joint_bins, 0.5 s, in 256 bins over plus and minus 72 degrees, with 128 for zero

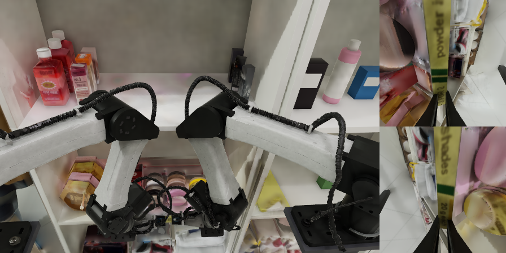R joints 46 184 64 54 23 -49, 263 -132 28, 55 0 -83, 83 -1 55, 13. L joints -48 183 66 51 -24 48, 266 113 29, 55 -2 -83, -83 2 -56, 14. Camera -230 13 769, 79 -11 -60, -10 -99 5

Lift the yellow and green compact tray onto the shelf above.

128 123 122 129 128 128 0 129 122 122 128 129 128 0
